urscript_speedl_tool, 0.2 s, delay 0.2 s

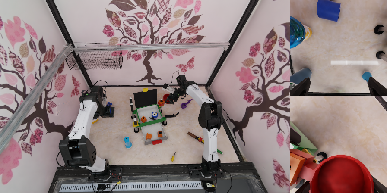R 181 765 620, -49 84 23, 49 5 87, 86. L -267 693 419, -2 98 20, 100 1 3, 94. Camera 888, -1 77 64, 100 1 0

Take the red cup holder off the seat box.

speedl(in_tool([0.010, -0.002, -0.018, 0.03, -0.02, 0.01]), a=5) # right
rq_move(133) # right
speedl(in_tool([0.000, 0.000, 0.000, 0.00, 0.00, 0.00]), a=5) # left
rq_move(1) # left
